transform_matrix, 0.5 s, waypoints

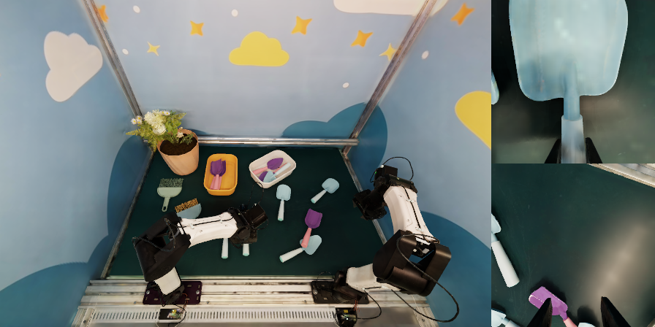R 263 -422 146, 17 -7 -98, -93 -35 -14, 44. L 195 41 32, 19 -14 -97, -1 -99 14, 19. Camera -116 70 872, 65 -3 -76, 0 -100 3
right matrix: 0.335 -0.926 0.173 0.263 -0.933 -0.351 -0.073 -0.422 0.129 -0.136 -0.982 0.146; gripper: 0.044
left matrix: 0.982 -0.012 0.189 0.195 0.016 -0.990 -0.141 0.041 0.189 0.142 -0.972 0.032; gripper: 0.019

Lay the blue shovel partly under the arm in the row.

right matrix: 0.336 -0.926 0.173 0.263 -0.933 -0.352 -0.072 -0.422 0.128 -0.138 -0.982 0.146
left matrix: 0.984 -0.024 0.174 0.190 -0.001 -0.991 -0.134 0.042 0.176 0.132 -0.976 0.022; gripper: 0.009
